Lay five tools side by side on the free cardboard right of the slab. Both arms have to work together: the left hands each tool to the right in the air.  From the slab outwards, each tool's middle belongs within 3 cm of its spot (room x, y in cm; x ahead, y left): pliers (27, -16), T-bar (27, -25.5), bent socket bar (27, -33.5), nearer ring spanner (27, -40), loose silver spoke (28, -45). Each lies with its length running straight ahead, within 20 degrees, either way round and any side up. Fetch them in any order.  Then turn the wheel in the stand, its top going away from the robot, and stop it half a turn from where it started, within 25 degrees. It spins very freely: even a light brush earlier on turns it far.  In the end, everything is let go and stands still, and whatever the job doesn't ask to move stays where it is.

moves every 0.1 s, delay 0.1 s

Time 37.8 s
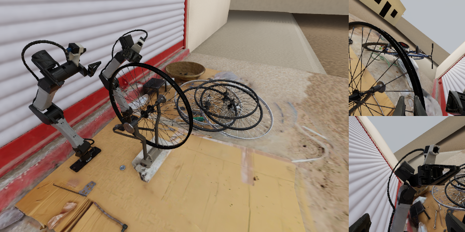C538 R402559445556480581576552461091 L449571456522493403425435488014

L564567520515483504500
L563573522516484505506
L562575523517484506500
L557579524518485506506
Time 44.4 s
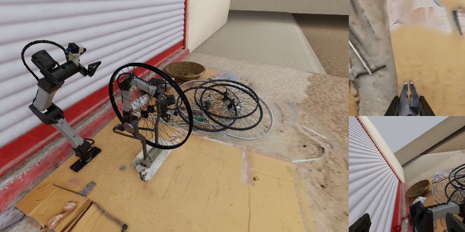C538 R402559445556480581576552461091 L486706497521597489455499410025

L502498497
L503498498
L502498499
L503498499
L503498499
L502498498
L502498498
L502498498
L503498499
L503498499
L503498499
L502498498
L504490497496500497490
L505483497494499496490
L507465493488498493490
L508448490483497490490
L508426484476497485490
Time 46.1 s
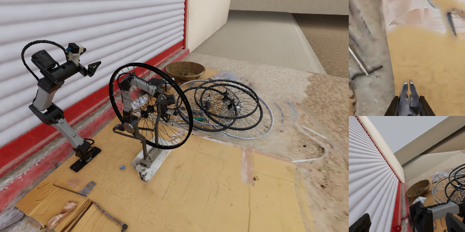C538 R402559445556480581576552461091 L486703496522596482456493410025

L505411477471498482490
L498407469468500482490
L493407464466502484490
L489408461465504485490
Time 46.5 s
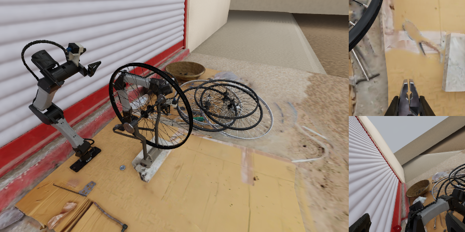C538 R402559445556480581576552461091 L487680490538584460456478413025

L487406462464505485490
L485401465464505486490
L483397468465506486490
L480394472466506486490
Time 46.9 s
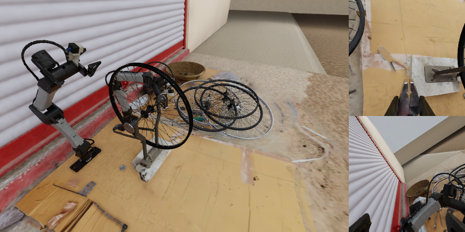C538 R402559445556480581576552461091 L484656481545563437451459423025

L475394475466507487490
L469395478468509488490
L466395481469510489490
L460396483472512489490
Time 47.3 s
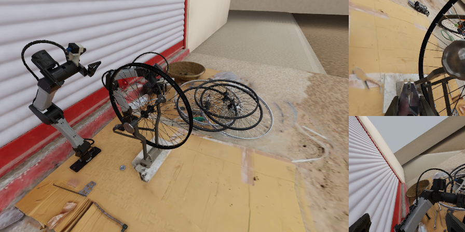C538 R402559445556480581576552461091 L479630476548540422446443438025

L454398484474513489490
L447401485477514489490
L442404485479515490490
L436408485482517491490
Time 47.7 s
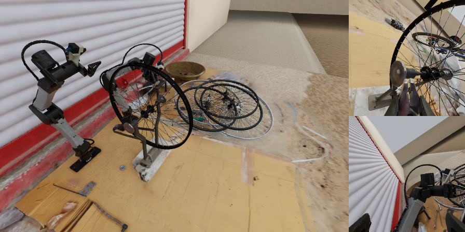C538 R402559445556480581576552461091 L468605473544518412439434456025

L433413485484518491490
L428421485487519492490
L425427485490520493490
L421431483493521492490
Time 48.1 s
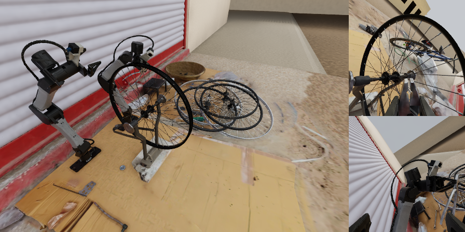C538 R402559445556480581576552461091 L451581469531503405431432476025

L419435481495521492490
L423440479494524492490
L430443478492525493490
L450447476487524494490
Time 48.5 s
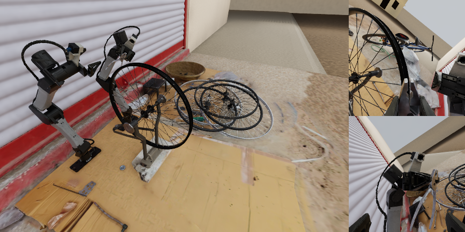C538 R402559445556480581576552461091 L426563462505495400422437499025

L462444475483521492490
L485450474479514495490
L500455473477509498490
L508464478478503501490
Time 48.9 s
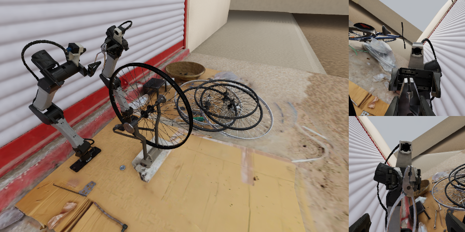C538 R402559445556480581576552461091 L413551452473484405424443531025

L509469483480499501490
L505473495484495500490
L500475504486494497490
L498481508490494497490
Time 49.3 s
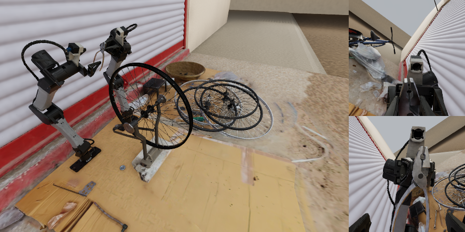C538 R402559445556480581576552461091 L416548446471475408428442539025

L497486508493495497490
L497488508494496498490
L497488508494496498490
L496488508494496498490
L496488508494496498490
L496488508494496498490
L496488508494496498490
L496488507494496498490
L496488508494496498490
L497489507494496498490
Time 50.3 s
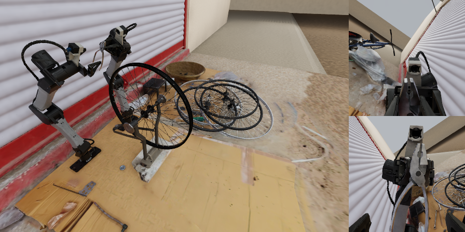C538 R402559445556480581576552461091 L416548446471474408428443539025

L497489507495496498490
L498490506495497498490
L499490505495497498490
L499490505495497498490
